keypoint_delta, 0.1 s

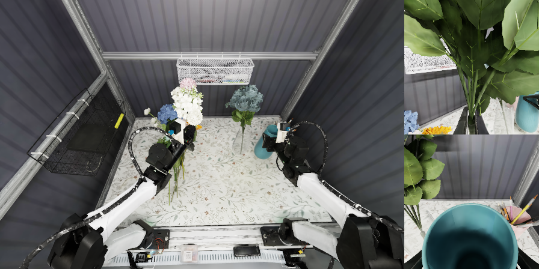R 348 571 461, -3 25 97, 100 -1 3, 77. L -36 433 398, 54 -24 80, 83 0 -56, 8. Camera 790, 0 78 63, 100 0 0

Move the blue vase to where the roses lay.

R495467476535469505451469506 L500500500494499504507499496
